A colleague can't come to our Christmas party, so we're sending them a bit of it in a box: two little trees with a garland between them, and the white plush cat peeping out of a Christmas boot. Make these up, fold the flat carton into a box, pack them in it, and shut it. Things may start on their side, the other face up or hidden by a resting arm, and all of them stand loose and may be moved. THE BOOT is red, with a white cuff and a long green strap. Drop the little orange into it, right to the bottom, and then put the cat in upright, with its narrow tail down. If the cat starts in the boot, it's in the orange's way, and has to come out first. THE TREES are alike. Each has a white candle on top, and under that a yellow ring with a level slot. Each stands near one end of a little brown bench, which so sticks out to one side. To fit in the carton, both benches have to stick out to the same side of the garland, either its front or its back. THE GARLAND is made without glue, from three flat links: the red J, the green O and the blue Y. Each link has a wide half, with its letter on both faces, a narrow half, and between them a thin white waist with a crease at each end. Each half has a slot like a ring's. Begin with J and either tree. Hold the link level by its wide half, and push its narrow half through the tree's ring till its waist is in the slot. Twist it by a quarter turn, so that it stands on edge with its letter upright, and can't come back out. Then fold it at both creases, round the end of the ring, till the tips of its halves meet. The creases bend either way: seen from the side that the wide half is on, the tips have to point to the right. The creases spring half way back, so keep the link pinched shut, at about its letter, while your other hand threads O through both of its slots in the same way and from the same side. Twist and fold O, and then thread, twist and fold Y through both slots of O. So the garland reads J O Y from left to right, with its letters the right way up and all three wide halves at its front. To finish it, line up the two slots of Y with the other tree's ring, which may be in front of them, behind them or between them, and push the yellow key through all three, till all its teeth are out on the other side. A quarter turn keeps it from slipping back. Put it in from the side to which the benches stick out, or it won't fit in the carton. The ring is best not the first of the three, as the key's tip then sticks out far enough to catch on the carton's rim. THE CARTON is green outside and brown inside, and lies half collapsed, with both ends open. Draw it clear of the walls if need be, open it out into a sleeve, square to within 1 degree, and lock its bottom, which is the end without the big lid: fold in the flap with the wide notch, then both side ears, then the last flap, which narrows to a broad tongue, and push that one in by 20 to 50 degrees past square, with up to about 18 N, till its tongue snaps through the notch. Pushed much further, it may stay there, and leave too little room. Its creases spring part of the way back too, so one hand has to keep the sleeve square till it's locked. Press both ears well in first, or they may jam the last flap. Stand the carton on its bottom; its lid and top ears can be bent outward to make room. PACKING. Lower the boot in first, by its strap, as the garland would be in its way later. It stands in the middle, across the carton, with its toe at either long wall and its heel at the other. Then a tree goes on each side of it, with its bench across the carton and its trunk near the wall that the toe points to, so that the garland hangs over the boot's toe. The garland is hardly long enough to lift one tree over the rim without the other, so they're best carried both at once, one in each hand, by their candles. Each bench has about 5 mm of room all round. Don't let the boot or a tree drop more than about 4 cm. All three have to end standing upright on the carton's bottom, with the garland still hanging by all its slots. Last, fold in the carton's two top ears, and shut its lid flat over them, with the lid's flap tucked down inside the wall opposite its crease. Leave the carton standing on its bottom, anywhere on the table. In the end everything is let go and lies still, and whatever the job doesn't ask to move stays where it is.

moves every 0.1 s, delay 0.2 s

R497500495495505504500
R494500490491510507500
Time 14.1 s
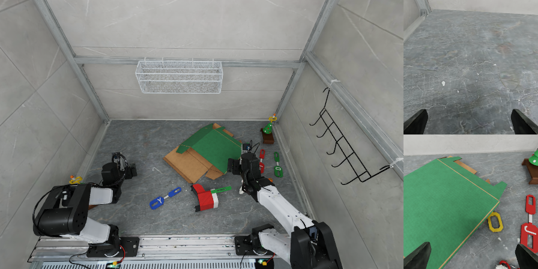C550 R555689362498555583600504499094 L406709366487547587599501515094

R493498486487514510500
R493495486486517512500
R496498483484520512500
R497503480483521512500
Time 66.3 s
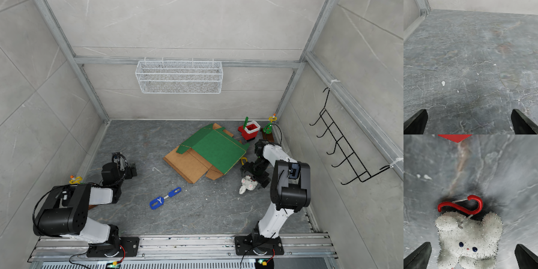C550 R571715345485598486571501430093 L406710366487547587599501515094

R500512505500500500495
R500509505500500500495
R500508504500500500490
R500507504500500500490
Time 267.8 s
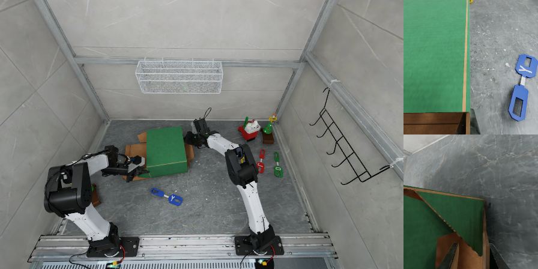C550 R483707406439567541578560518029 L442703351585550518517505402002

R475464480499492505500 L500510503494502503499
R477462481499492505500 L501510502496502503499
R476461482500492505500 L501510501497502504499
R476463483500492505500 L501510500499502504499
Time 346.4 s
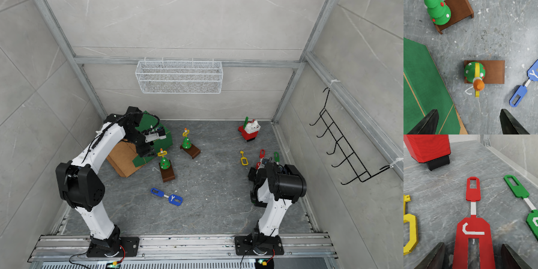C550 R589720369530541586594501467062 L450679367538591515535501406070

R501505501
R501505501
R501505501
R501505500
R500505498
R500505498
R500505498
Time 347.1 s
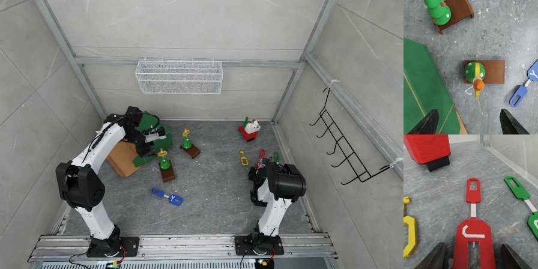C550 R590720370530541586594501467062 L450679367538591515535501406070

R500505498
R500505498
R500505498
R500505498
R500505498
R500505497
R500505497
R500505497498500500460
R499505497498500500460
R500505497497500500460
R500505497497500500460
R500505497497500500460
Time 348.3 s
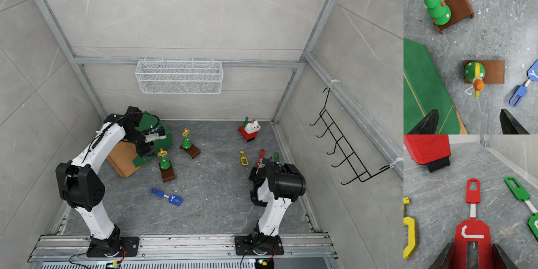C550 R590720370530541586594501467043 L450679367538591515535501406070

R500505497497501500460
R500505497
R499505497
R499505497
R499505497
R500505497
R499505497
R499505497
R499505497
R500505497
R499505497
R500505497
R500505496
R500505496
R499505496
R499505496
R500505496
R500505496
R500505496
R500505496
R500505496
R500505496
R500505496
R501505496
R500505496
R500505496
R498486495
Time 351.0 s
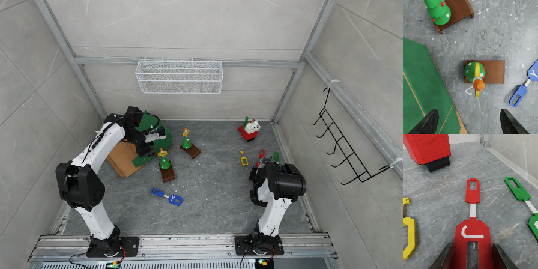C550 R590720370530541586594501467043 L450679367538591515535501406070

R495467494498499500490
R483463489499497500490
R471465488502495500490
R464480484501494500490
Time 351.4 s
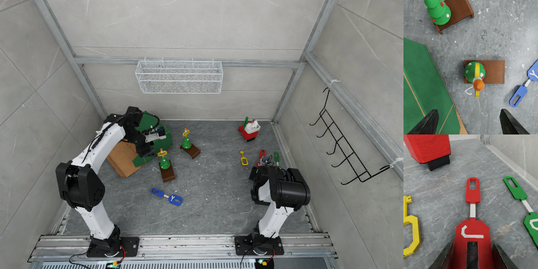C550 R588713368529543585595499468043 L450679367538591515535501406070

R463487482501494501490
R465483484504495501490
R464478487507496501490
R476479493508498502490
